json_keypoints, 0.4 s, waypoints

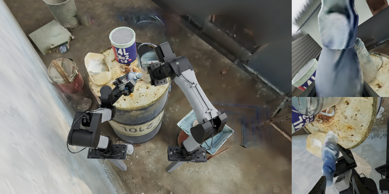R 300 -3 1167, 32 47 -82, -84 -26 -47, 41. L 356 97 1073, 80 -60 2, -47 -64 -60, 61. Camera -181 -3 1861, 47 2 -88, 3 -100 0
{"right": {"points": [261.6, -59.3, 1265.7, 325.1, 5.0, 1181.2, 274.2, -11.0, 1152.5]}, "left": {"points": [260.2, 169.3, 1070.7, 337.1, 71.1, 1048.4, 375.2, 123.4, 1097.5]}}

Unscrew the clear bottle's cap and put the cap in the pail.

{"right": {"points": [251.1, -44.2, 1287.6, 321.2, 18.2, 1207.0, 271.5, 5.3, 1176.1]}, "left": {"points": [260.3, 169.3, 1070.9, 346.5, 83.8, 1060.4, 366.1, 110.8, 1085.6]}}
